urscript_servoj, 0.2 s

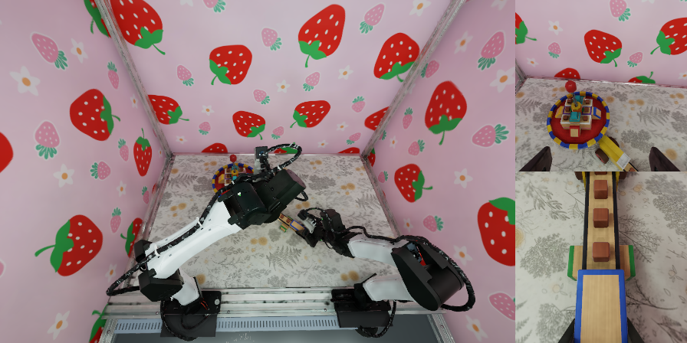R joints 26 80 21 15 -18 -17, 261 -115 47, 46 58 -67, 78 -62 0, 31. L joints -62 90 108 -67 -59 -43, 282 69 412, 92 8 -39, 8 -100 0, 75. Camera -114 86 904, 63 -2 -78, -2 -100 2
servoj([0.4538, 1.3968, 0.3638, 0.2536, -0.3225, -0.3005]) # right
rq_move(169) # right
servoj([-1.0864, 1.5700, 1.8933, -1.1657, -1.0283, -0.7512]) # left
rq_move(49) # left

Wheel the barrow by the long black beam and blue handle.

servoj([0.4497, 1.3994, 0.3619, 0.2520, -0.3234, -0.3036]) # right
rq_move(107) # right
rq_move(47) # left
